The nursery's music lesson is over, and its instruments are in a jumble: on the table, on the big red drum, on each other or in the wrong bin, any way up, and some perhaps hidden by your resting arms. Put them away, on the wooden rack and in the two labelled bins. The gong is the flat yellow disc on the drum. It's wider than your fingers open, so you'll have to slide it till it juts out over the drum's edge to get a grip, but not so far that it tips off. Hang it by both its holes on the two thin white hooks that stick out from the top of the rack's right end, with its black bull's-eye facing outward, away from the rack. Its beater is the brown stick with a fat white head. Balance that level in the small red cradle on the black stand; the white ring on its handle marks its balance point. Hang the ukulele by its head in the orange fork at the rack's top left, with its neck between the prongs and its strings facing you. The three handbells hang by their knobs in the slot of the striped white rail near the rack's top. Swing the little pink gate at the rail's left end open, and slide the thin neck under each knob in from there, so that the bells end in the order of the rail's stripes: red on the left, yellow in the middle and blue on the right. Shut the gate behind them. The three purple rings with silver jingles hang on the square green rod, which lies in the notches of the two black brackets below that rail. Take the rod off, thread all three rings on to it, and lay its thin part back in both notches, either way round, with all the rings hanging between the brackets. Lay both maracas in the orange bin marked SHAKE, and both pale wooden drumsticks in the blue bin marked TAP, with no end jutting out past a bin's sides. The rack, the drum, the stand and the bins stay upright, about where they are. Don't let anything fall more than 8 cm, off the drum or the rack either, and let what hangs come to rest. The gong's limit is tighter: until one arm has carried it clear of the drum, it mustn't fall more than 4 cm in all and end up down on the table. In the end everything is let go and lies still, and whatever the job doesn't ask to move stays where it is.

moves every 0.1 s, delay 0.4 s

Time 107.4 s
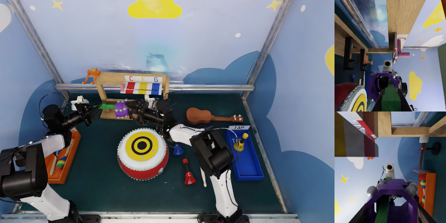C551 R457663390406497534498600502063 L431661392580500560501400499018

R498505499
R499504500
hold
hold
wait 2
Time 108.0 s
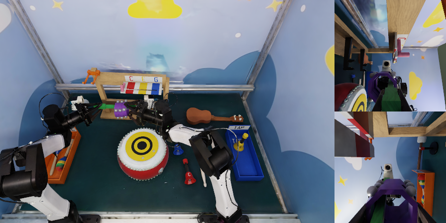C551 R456664390406499534499600500063 L431661392580500560501400499018

hold
R500499499501500500533
R500499499501500500533
R500499500500500500528
hold
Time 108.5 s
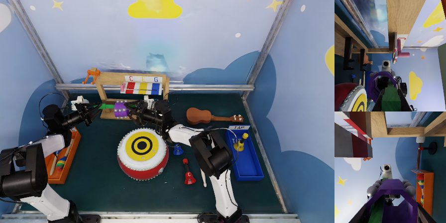C551 R456665390406500535500600499063 L431661392580500560501400499018

hold
hold
hold
hold
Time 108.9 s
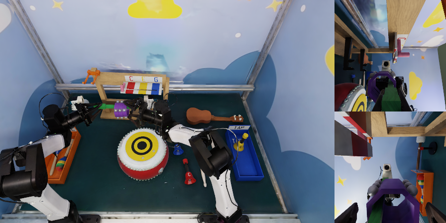C551 R456665390406500535500600500095 L431661392580500560501400499018

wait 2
R510498497
R519497495501499501500
R530500489500499500500
R540497484
R545492481502501497500
R545492480502502494500
R531491483503501494500
R531496482503502490500 L508501503501501500490
R535504482502503485500 L516503506502503499490
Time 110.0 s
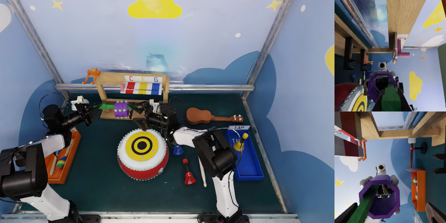C551 R464670389407504536503600496095 L431661392580500560501400499018

R538510481501504483500 L520504508502504499490
R544505483504505483500 L525508511502505499490
R545505483506505482500 L527507513503505500490
R542509484505504483500 L525504514504504500490
